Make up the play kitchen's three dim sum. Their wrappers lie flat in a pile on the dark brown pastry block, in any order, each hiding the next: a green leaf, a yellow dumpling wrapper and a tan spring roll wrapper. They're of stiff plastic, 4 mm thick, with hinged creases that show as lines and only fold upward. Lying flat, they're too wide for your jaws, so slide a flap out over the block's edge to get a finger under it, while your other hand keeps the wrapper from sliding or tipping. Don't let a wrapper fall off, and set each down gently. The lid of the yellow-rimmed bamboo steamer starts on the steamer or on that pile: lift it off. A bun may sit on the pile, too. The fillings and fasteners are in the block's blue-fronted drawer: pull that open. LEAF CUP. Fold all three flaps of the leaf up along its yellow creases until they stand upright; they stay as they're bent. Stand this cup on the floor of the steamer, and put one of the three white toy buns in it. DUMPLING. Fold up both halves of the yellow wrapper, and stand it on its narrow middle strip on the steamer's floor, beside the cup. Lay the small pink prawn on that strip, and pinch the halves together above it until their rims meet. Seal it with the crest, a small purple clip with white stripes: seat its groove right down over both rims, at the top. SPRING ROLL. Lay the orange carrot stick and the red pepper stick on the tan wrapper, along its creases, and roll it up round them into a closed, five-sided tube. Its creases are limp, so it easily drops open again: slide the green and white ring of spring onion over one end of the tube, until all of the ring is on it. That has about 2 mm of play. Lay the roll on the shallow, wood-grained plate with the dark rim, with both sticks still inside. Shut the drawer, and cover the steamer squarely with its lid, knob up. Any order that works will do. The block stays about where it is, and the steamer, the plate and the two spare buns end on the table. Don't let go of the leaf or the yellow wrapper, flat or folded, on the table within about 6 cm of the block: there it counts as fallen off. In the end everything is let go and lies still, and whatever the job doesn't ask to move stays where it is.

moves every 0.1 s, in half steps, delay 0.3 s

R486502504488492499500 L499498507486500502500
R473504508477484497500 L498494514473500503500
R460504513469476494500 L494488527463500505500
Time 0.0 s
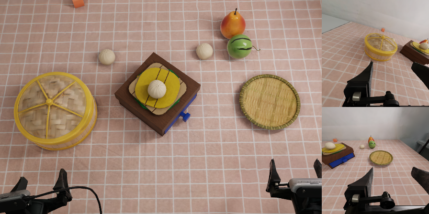C569 R576706293501536593600499500100 L424707286496540592597479513100

R453502517466472493500 L495486537459502505500
R450504520465470489500 L495490548457504506500
R449506523465470489500 L494494555454504505500
R446510526464470488460 L495494568454504505460
R443514530462470488460 L495494577455504502460
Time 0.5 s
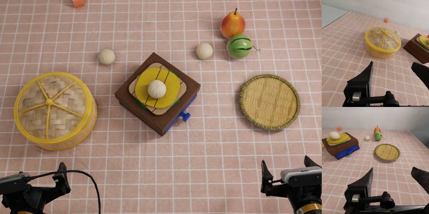C569 R570708294491554584599498513100 L423706291495558581597485517100

R444514531464472488463 L495492583460506503465
R444514531468472488483 L493492584462508504485
R453512527476478491494 L496494570469508503495
R452512530478478490500 L496496570472506501500
R447512534478478490500 L498496573473506499500
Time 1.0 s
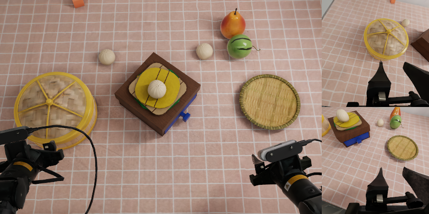C569 R559711299480575563594496533051 L422704305494580559598494518053

R444510536478478490500 L497494578475508498500
R439514540480476489500 L498494580478508499500
R434518544480474489500 L498496580479508498500
R433516545480474489500 L497496578482508499500
R432518548483476490500 L498498564486508498500
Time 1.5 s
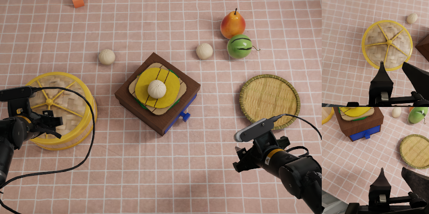C569 R549714306478586546588497548048 L420703321495590542599499514051

R432518548485476491500 L500498550488506499500
R430520549486476493500 L502500543490506498500
R447516534489482494500 L503500531492504497500
R447514534491482495500 L504502518495502498500
R446514535492482497500 L505502507
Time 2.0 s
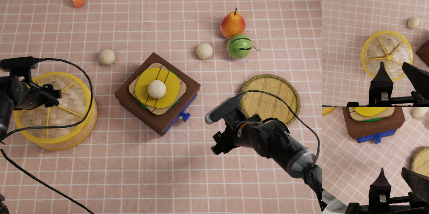C569 R536717315477592533579498561048 L418702335496594534600501510051

R446514537494482496500 L505502502
R453512532495484498500 L504502500
R464510523495488498500 L505502502
R471508517497490497500 L505502502
R474508516497492499500 L503502503
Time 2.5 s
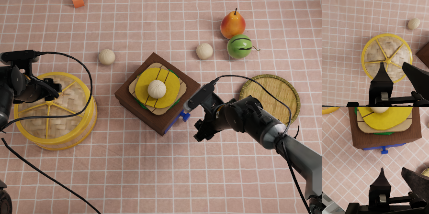C569 R525720324476594524571500570048 L418702338496595531600501508051

R478508514497492499500 L503502501
R481506511497494499500
R483506510497494499500
R483506510497494499500
R483506510497494499500
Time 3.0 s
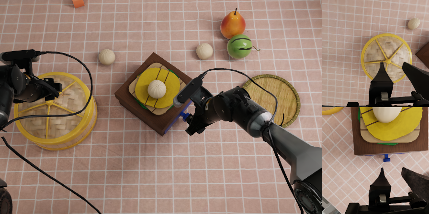C569 R519722328476595521567500575048 L418702339497595531600501508051

R484504507497494499500
R488502503
R494502501
R496502500
R496502500
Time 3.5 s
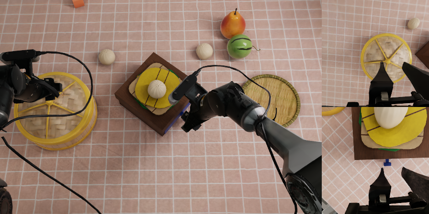C569 R516723331476595520564501576048 L418702339497595531600500508051

R497502499
hold
hold
hold
R494520501 L501522502
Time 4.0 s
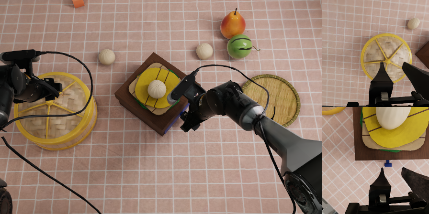C569 R516723331476595519564501577048 L418702339497595531600500508051

R491534500500498500500 L502538504
R491534500 L502540504
R493534503 L503540503
R495532504 L503536503
R495530504 L503534503502502499500
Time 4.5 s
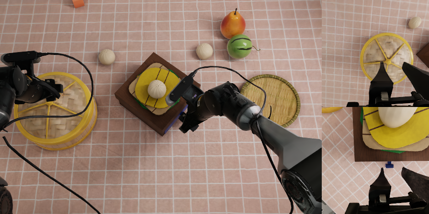C569 R515726331475595518563502578048 L418705339497595530600500508051

R497526503 L503530503
R497524503 L503526503
R498516501 L503520501
R498516501 L503518501
R498518501 L503520501
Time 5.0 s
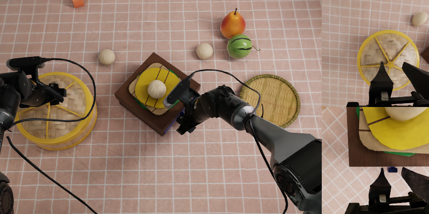C569 R513731331475595518562502578048 L419711339498595530600500508051

R499520503 L503524501
R501516502 L503520501
R502510499 L503514501
R502506499 L502508499
R502506499502500499495 L504506498502500499495
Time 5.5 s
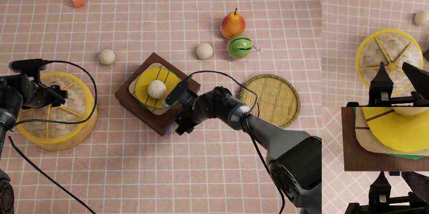C569 R512734332475595518562502578048 L419714339498595530600500508051

R504504498502500499495 L504506498502500499495
R504504498500500500490 L502504499502500499490
R504504498500500500490 L502502499503502501490
R502502499500500500490 L502500499501502502490
R500500500500500500490 L502498499500500500490
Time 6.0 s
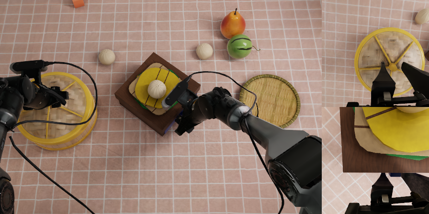C569 R512734332475595518562502578041 L419715339498595530600500508044

R500500500500500500490 L501496502500500500490
R500500500500500500490 L500498500500500500490
R499500498500500500490 L500498500500500500490
R499500498500500500495 L500498500500500500490
R499500498500500500495 L500498500500500500490
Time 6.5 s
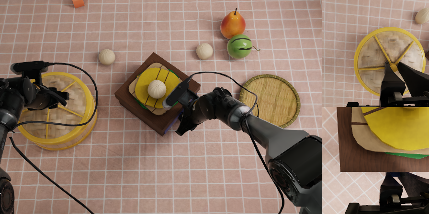C569 R513735332475595518563501578024 L419716339498595531600500507025

R499500498500500500495 L500500500500500500492
R499500498500500500505 L500500500500500500495
L500500500500500500495
L500500500500500500505
hold
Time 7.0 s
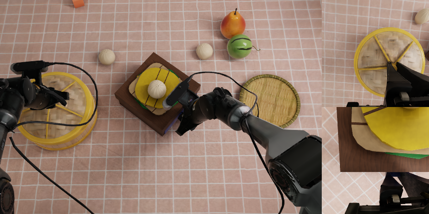C569 R513735332475595518563501578024 L419715339498595531600500507015

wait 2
R523498483 L500474500
R547496468503500501500 L499446498
R567498453 L484438494500496500500
R571498449499500498500 L467438490503492501500
R554498463 L466454493503492501500
R548498466 L448472486503486501500
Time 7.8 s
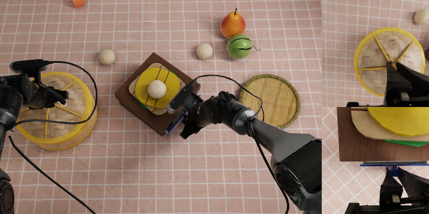C569 R517735329475595519563501578024 L419712339498596529600500507015

R550498465 L431486478503480501500
R555498460 L418492473503476501500
R539496474 L438496479503482501500
R533496476 L439494477504482500500
R535496476 L434492475504478500500
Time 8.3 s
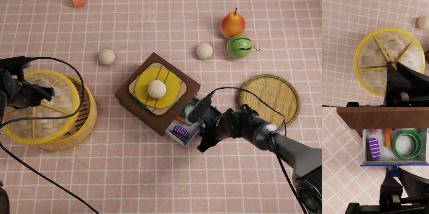C569 R528735320476595519563500578024 L410707336496596529599500516015

R542498471 L423490471506474499500
R531496477 L441490480507480501500
R524496485 L438490479507480501500
R518496487 L433488477507478501500
R520496487 L420486472508474503500
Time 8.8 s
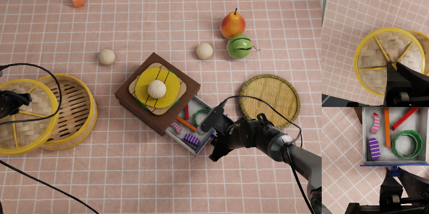C569 R535735314475595519563500578024 L396707330491596527595500531015

R516496491 L438486479508480503500
R511496495 L439488481506480504500
R506496499 L431490478506480504500
R506496499 L418490473506476504500
R504496500 L434490484506482504500
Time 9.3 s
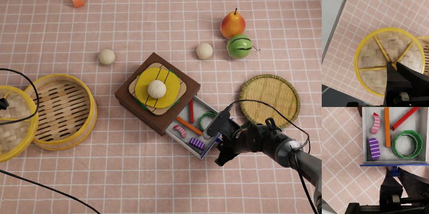C569 R538735312475595519563500578024 L384707324487595527589499545015

R504496500 L436504485506484504500
R504496500 L432518484506484504500
R504496500 L422528478504480505500
R503496503 L442522482503484503500
R502496504 L465542491503490501500
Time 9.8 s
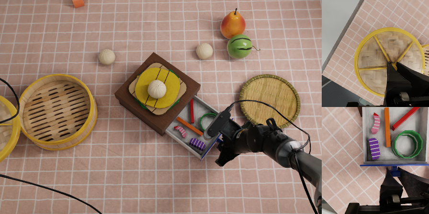C569 R538735312475595519563501578024 L371707319482595526583500556015

R500496504 L482560499503494501500
R500496504 L488572503
R500496504 L488558503502496499500
R500496504 L491546504
R497496503 L493538505
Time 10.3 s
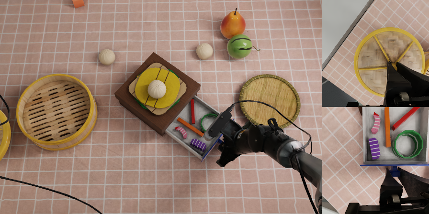C569 R539735311475595519563501578024 L363715316480595525577500563015

R497498503 L495534504
R499498503 L495530504
R499498503 L495524504
L495518504
L497518503
